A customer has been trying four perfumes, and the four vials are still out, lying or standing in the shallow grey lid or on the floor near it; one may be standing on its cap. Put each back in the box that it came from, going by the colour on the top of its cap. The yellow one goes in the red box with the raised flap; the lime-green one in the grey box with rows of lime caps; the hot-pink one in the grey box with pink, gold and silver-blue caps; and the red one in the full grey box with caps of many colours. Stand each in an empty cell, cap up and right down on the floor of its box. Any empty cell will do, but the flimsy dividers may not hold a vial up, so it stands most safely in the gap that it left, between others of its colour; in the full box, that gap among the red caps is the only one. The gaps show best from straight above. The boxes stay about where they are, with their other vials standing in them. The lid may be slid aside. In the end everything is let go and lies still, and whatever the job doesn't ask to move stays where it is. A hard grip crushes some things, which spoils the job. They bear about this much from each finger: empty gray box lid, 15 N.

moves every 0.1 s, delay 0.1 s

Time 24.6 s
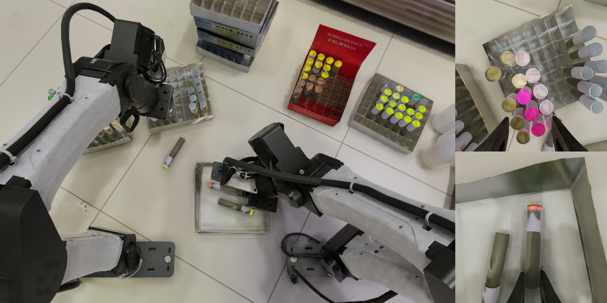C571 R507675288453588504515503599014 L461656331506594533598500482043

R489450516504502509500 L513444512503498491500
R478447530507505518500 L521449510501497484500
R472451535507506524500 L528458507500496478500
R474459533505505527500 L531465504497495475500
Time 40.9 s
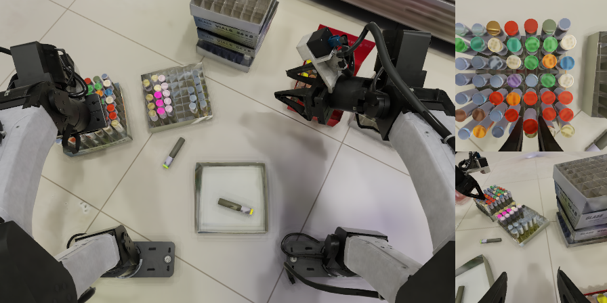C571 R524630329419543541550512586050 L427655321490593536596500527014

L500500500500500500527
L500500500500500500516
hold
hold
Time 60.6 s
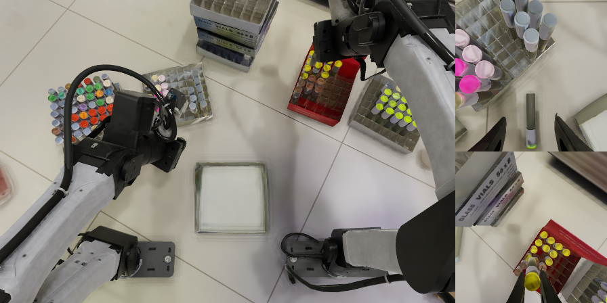C571 R544630351486583555597502523014 L469663313525586545587500451050

R507512500 L496511493498498502500
R507510500 L496510493498498502500
R506511501 L496510493498498501500
R506510501 L497510493
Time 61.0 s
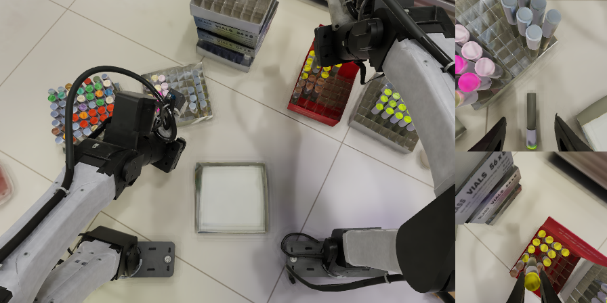C571 R545633351486583554597501523014 L469664313524586545588500452050

R506510500 L498508494
R506510500 L499504497
R506509501
R505507501
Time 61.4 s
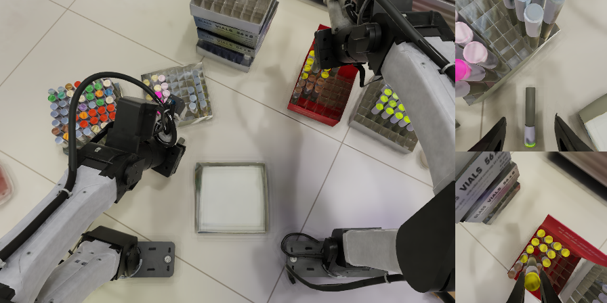C571 R545635351487583554597500523014 L468666311523587543588499453050

R505506501
R504505500
R504505500
R504505501
R504505501
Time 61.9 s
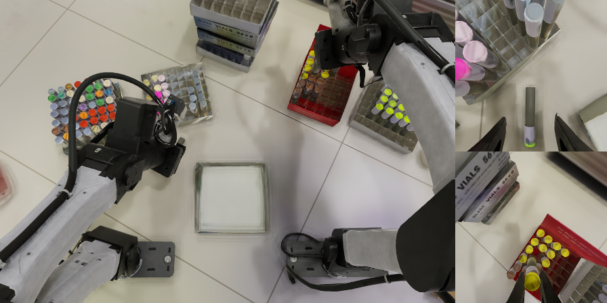C571 R546635351487583554597500523014 L468666311523587543588499453050

R503504501
R501503500
hold
hold
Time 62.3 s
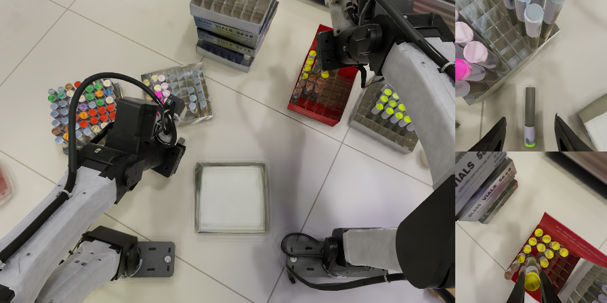C571 R547636352487583554597501523014 L468666311523587543588499453050

hold
R502502501 L500501501500500501491
R503503502500501500500 L500502501500500501490
R504505502 L500503501500500500494
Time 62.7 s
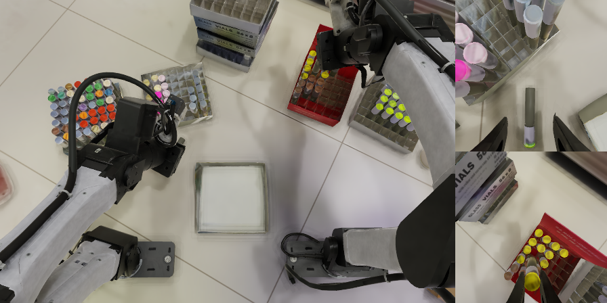C571 R547636352487583554597501523014 L469666312524587544588500453044

R504506502499502500500 L500504501
R502506501 L500506500
R501507501 L499506500
R501507500 L499508499
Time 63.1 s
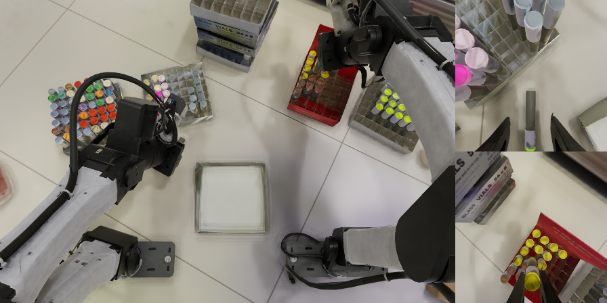C571 R548638353487583554597501522014 L469666312524586545588500453041

R501508500 L499508500
R501510499 L499508500
R501511500 L499509500
R501513500 L499509500
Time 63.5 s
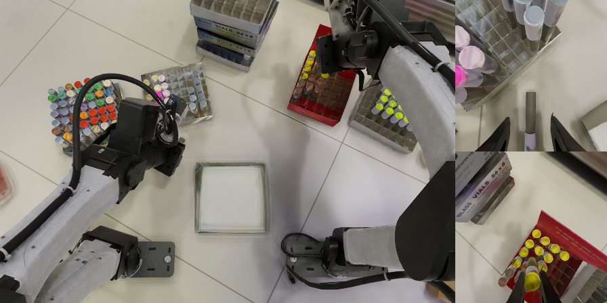C571 R548641353487583554597501522014 L469668313524586545588500453041

R501514500 L499509499
R501514499 L499509499
R501513499 L499509499
R501511500 L499509499
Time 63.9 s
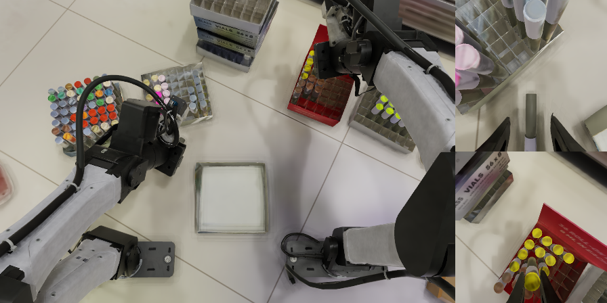C571 R548646353487583554597501522014 L469670313524586545588500453041

R501510500 L499509498
R501510500 L499509498
R501509500 L499509498
R501508499 L499508498
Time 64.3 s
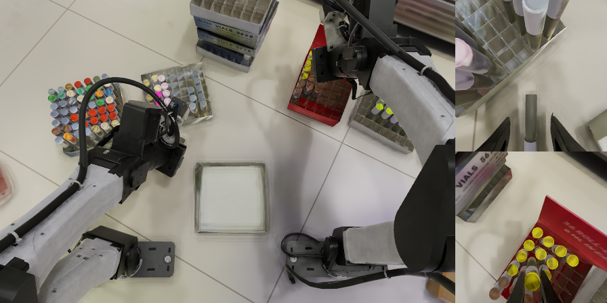C571 R548649353487583554597501522014 L469671313524586545588500453041

R501507499 L499508498
R501507499 L499508499
R501508500 L499508498
R501509500 L499508498
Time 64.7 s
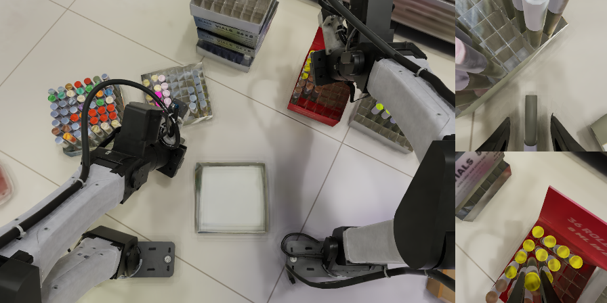C571 R548651353487583554597501522014 L469673313524586545588500453041

R501509499 L499508498
R501507499 L499507498
R501506499 L499507498
R501507500 L499507498
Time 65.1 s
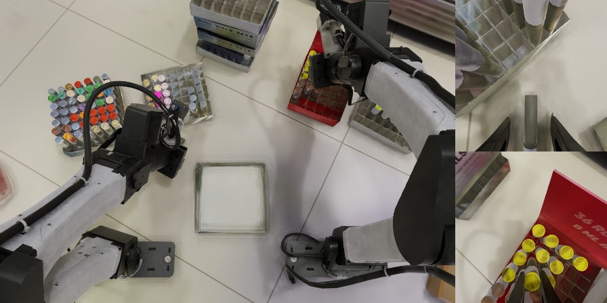C571 R548654353487583554597501522014 L469674313524586545588500453041

R500505500 L499506498
R501503500 L499505498
L499504499
L499504499
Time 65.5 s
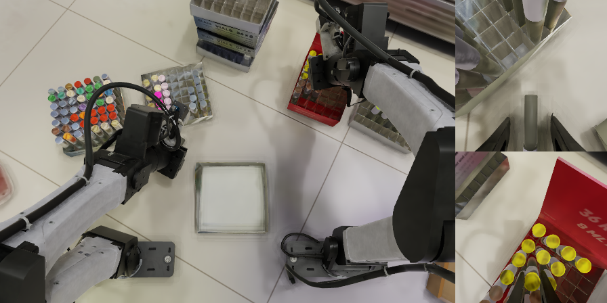C571 R548655353487583554597501522014 L469675313524586545588500453041

L499504499
L499502499
hold
hold
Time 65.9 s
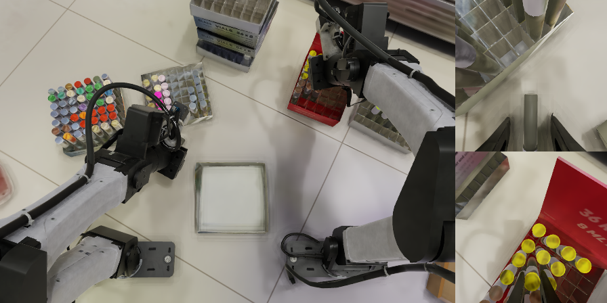C571 R548655353487583554597501522014 L469676313523587544588500453041

hold
R501500500500501500531 L499501500499500500468
R500500500500501500531 L499501500499500500468
R500500500500501500517 L500500500500500500485
hold
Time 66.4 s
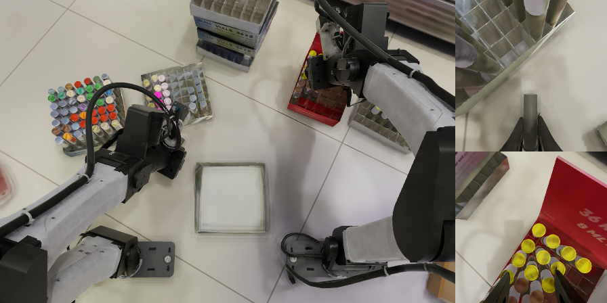C571 R548655353487583554598501522044 L469676313523587544588500453013

hold
hold
R500488502 L500490500500500500505
R500476504 L500481501
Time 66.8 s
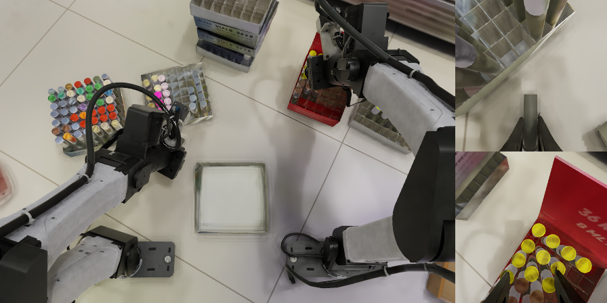C571 R548656352487584553598502521044 L469676313523587544588500453013

R490459504505497496500 L506461505499499498500
R481442506512494493500 L512444513500497495500
R471442501516492491500 L523437524500494490500
R465445500520490489500 L530442524498492487500
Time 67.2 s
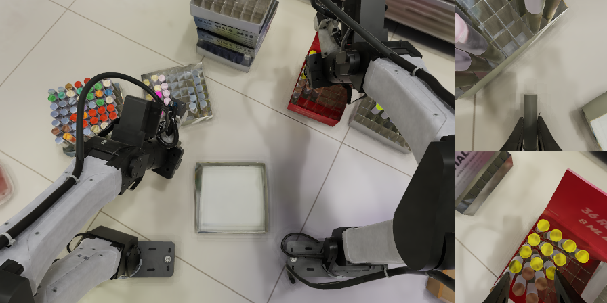C571 R545650351489585552597498524044 L468667310521591535589497455013

R471457499518492490500 L529458518496492487500
R473468492516493490500 L527464516493490488500
R472475485515493490500 L528464517491488488500
R475477485513494491500 L526466518494489489500
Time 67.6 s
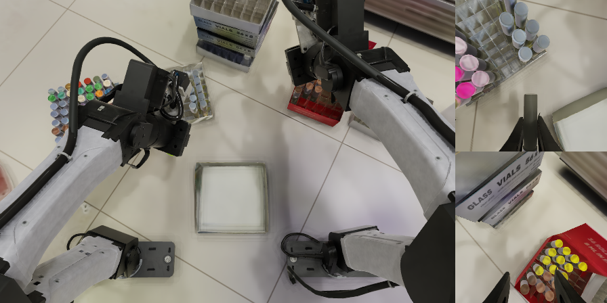C571 R534639350489575566594486532044 L475656315526592530592485464013

R476473483515494492500 L524466521495487489500
R476472482517494492500 L521467522494486490500
R478475481516495493500 L520469523495486491500
R479474479517495494500 L519470526496485491500
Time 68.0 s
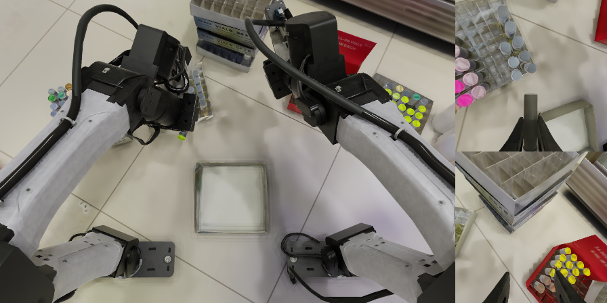C571 R524633345487565575590475537044 L480647321529592526595476479013

R479474476517496494500 L518471527495484491500
R481475476516496495500 L517473527496485492500
R484473474517497497500 L519473526496485492500
R485473471518497498500 L521472524494484491500
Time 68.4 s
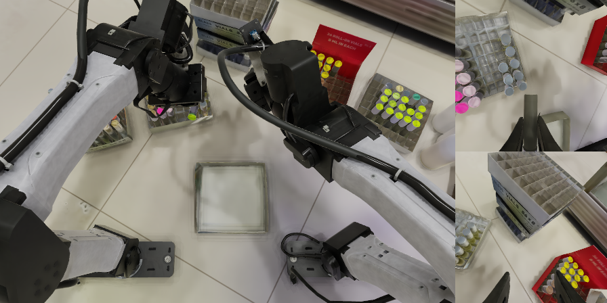C571 R515627338483551584586466538044 L484641329531592524595470496013

R486475471517497499500 L522473523495486491500
R490476470517498501500 L527473520493486491500
R493479470515499502500 L529475516493487491500
R495481471514499502500 L530477515493488491500
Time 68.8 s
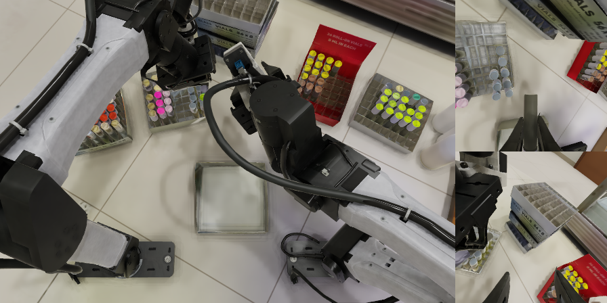C571 R509620328476535591585462537044 L489635335532592521593465513013

R499483480511501501500 L523481510495491493500
R502491491508502500500 L522483507496492493500
R502496499506501500500 L521484505496494494500
R501500502504500500500 L521484505496495494500
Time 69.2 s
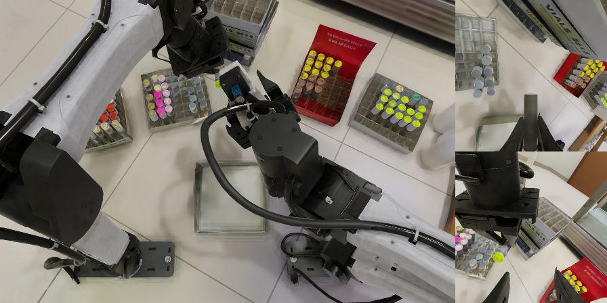C571 R507617323474524594586461534044 L495631338535592518589461524013

R500501502503500499500 L520486504497496495500
R499502502 L518488504497496495500
R499503502502499499500 L516488503498497495500
R499502502 L515488503498497496500
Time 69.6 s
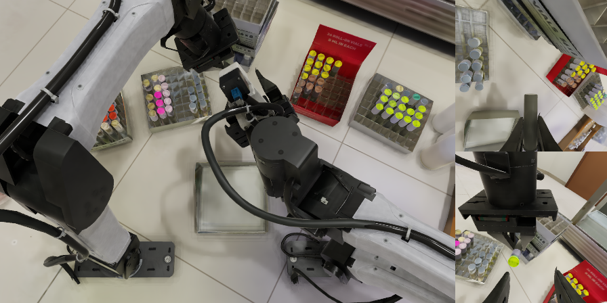C571 R506617324474521594586461533044 L499629339537592515586460531013

R499503503 L515488502498497496500
R499502502501498499500 L515488503499498496500
L512490502500499497500
L509492502500500497500
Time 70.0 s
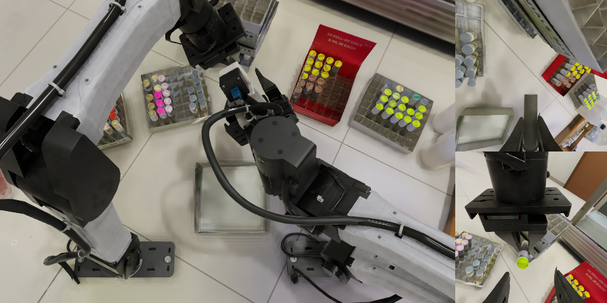C571 R506618325474520595587461532044 L501628340538591513585460535013

L508492501
L507493501
L507492502
L507492502
